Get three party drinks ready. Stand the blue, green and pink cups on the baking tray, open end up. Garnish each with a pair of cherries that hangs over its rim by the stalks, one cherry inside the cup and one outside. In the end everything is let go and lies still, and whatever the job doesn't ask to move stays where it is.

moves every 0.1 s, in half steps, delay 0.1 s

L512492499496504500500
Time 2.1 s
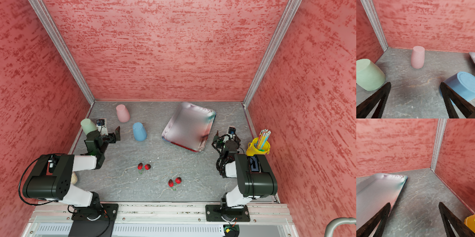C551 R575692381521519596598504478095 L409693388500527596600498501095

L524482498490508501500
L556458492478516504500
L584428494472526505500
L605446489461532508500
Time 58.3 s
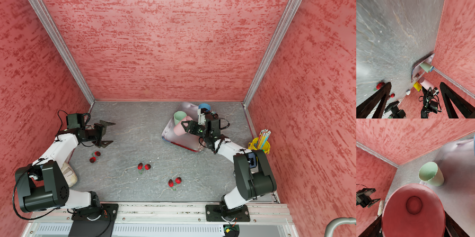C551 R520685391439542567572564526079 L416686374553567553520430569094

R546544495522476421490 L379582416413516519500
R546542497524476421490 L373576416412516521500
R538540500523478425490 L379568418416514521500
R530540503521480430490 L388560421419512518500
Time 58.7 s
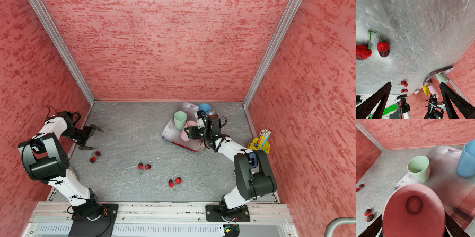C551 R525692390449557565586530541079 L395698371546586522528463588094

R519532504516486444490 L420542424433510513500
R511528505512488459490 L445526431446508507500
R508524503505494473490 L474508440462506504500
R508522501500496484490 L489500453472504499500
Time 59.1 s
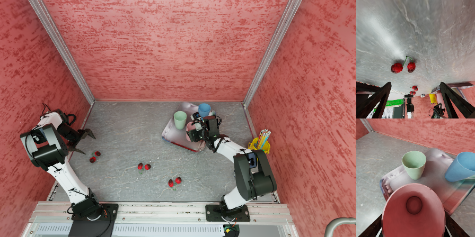C551 R528694390460562568587503549079 L381706366538592498534488593094

R506518501497498492490 L498498460478502496500
R502518500496498496490 L501498466481502496500
R500518498494500499490 L501500468481500496500
R500518498494500499490 L501500470483500496500
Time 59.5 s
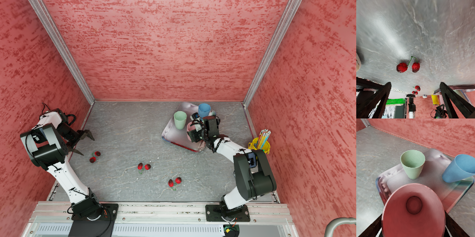C551 R529694390462562569587498549079 L380705365537593494535492593094

R500514498 L501500474485500495500
R500508498 L502500480489500495500
L503498488494500497500
L504498496
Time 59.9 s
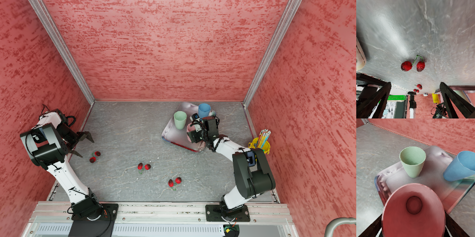C551 R529696390463564567587499550079 L380706362539591488535497594094

hold
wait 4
R500508502 L510520495500504500500
R500520502 L521538490502510500500
R500518502 L521538490500510500500
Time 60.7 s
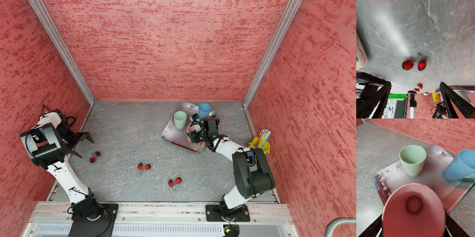C551 R529697390463565567587499550079 L381706361540591487535498594094

R500518500 L519542492502508502500
R500516498 L514538501506506503500
R500518498 L516542496504506504500
R500516500 L512532501504504504500
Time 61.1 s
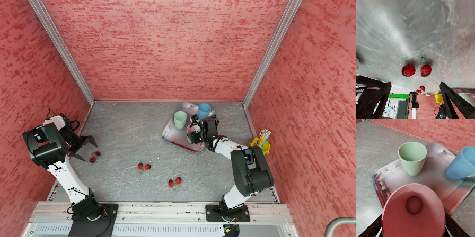C551 R529699390463565566587499550079 L383712358540590484538499593094

R500512500 L509526505506504503500
R500510500 L508526503504502504500
R500510498 L510526499
R502514496 L512526499
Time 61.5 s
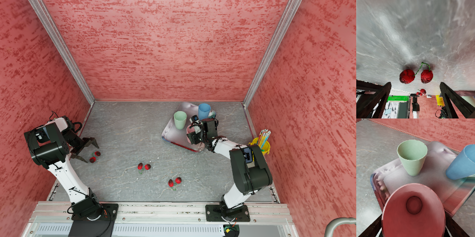C551 R529701391463565567587499550079 L384716358539591485539498592094

R502514496 L512524499
R502514496 L512526497
R500510498 L512524497
R500508498 L510518499
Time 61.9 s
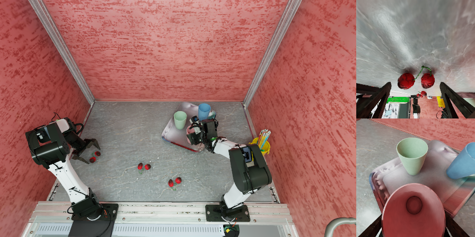C551 R529702391463565566587499550079 L385718358539591485540498592094

R502506498 L508514499
R502506496 L506512499
R502506496 L506510497
R502506496 L508510495
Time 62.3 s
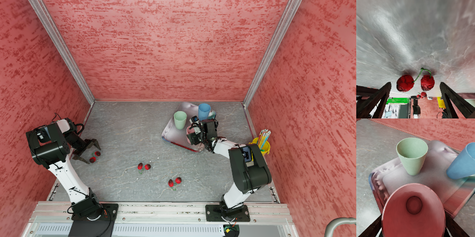C551 R529702391463565567587499550079 L385719358538591486540497592094

R502504496 L508510495
L508508497
L504504500
hold
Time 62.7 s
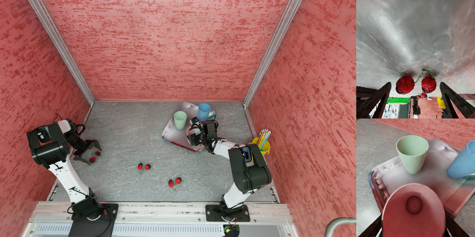C551 R529703390463564567587499550079 L386720358538591485540498592094

hold
hold
hold
hold
R498498500500500500516 L500500500500500500468
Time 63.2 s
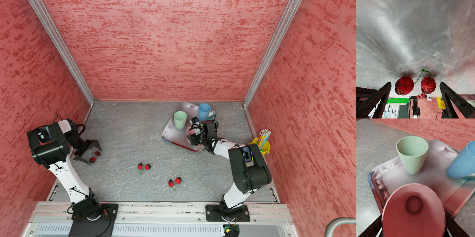C551 R529703390463564567587499550079 L386720358538591485540498592094

R498500500500500500516 L500500500500500500468
R500500500500500500512 L500500498500500500483
L500500498500500500492
L500500500500500500492
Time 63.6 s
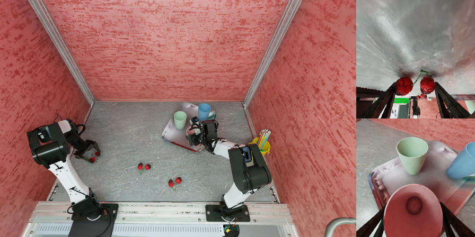C551 R529703390463564567587498550094 L386720358538591485540498592071

L500500500500500500492
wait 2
R503494494
R507484489
R512462475 L500478502504500500490
R517442464 L500454504506502501490
R520428456 L524420516515506507490
R525432451 L547386527525512510490
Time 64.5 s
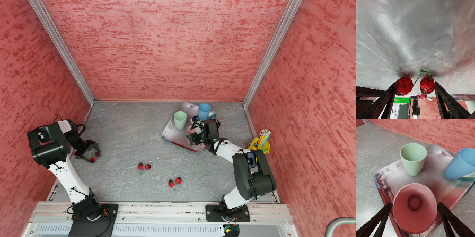C551 R529698388462563568587498549094 L386720357538591485540498592071

R519448434492500499500 L588390552536518515490
R510454421490500499500 L619412564540518514490
R488486405490504499500 L638442573539518512490
R473524392488508499500 L640460576539514510490
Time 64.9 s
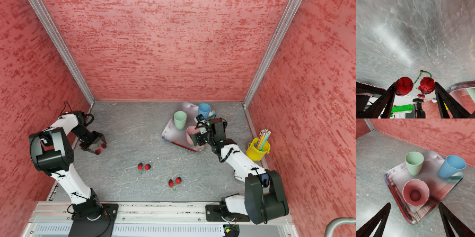C551 R532684379462560570587497549094 L401706364529596495552488584071

R462562383484512498500 L635462585543510512490
R469568391486518497500 L632458591548510513490
R476554404492524499500 L630452595550510515490
R479544412496528500500 L629446602552510515490
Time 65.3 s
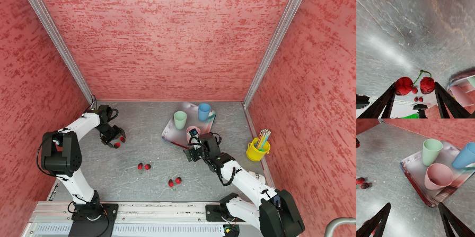C551 R523691359460564566585499552094 L426703371524597505564480574071

R481542415498530500500 L628440612556510513490
R484546417498532500500 L630444616556510513490
R488546419498534500500 L632454611552510513490
R490544421500538500500 L634456609552512515490
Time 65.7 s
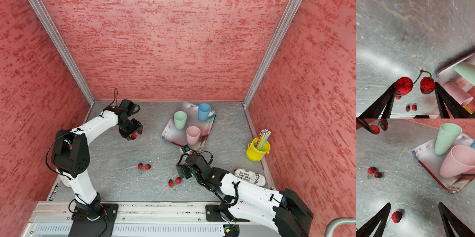C551 R514698342462566565586500551094 L449698382519595523574471561071

R490544423502538500500 L636450609552512513490
R492546424504540500500 L636446609554512513490
R495538434506540501500 L636444609554514513490
R492524444507538505500 L635444605554514513490
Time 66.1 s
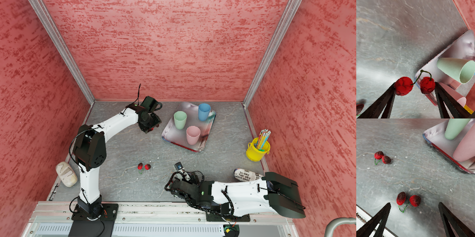C551 R507708324468569564589498546094 L473695395515590540582466546071

R491502469509534511500 L626446598550514513490
R494492484511530511500 L615446589548514513490
R506488501511524507500 L581454570537512512490
R511486511510518503500 L549462549529508511490
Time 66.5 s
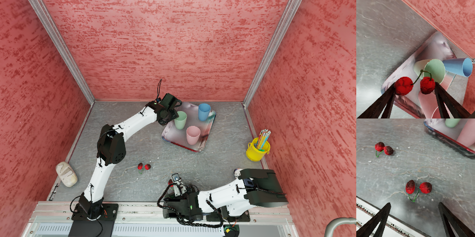C551 R504712315473569567593500537094 L495691407516581556587462530071

R511484513510512501500 L517472530519504508490
R509484513510508499500 L502474524515500505490
R507484513512506499500 L500476520512500503490
R507484513512506497500 L502476520512500501490
